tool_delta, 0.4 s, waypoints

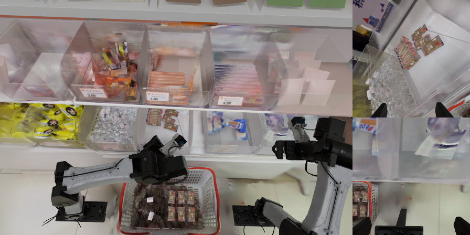R 443 655 295, 1 89 45, 100 -1 0, 95. L -50 672 325, -1 50 87, 59 70 -40, 56. Camera 838, 2 83 55, 100 -2 0

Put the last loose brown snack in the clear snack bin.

R500500500 L467524484494488496499
